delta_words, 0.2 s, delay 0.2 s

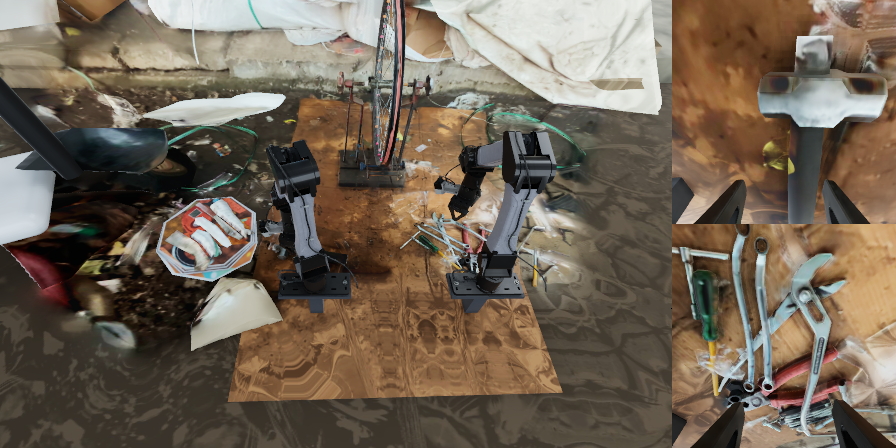R 437 927 796, 0 100 -1, 64 0 77, 63. L -140 980 689, 2 100 -6, 19 5 98, 57. Camera 1057, 0 78 62, 100 0 0

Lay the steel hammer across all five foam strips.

R right 0 close 1 L right 12 up 1 away 15 tipaway 3 ccw 2 tipleft 1 open 1
